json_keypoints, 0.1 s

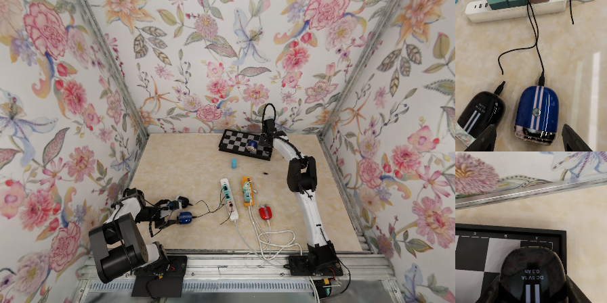R 639 -198 56, 62 -12 -77, -20 -98 -1, 57. L 190 266 70, 27 -68 -69, -96 -24 -14, 63. Camera -137 34 890, 64 1 -77, 0 -100 -1
{"right": {"points": [564.2, -183.7, 148.7, 646.6, -160.3, 56.3, 630.8, -235.7, 55.2]}, "left": {"points": [158.1, 347.3, 152.2, 149.8, 256.3, 64.0, 230.0, 276.3, 75.4]}}

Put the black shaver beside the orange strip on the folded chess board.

{"right": {"points": [568.6, -181.9, 147.4, 655.3, -171.5, 58.7, 638.9, -235.6, 59.8]}, "left": {"points": [154.1, 345.1, 151.9, 143.5, 253.5, 64.3, 225.4, 273.2, 74.9]}}
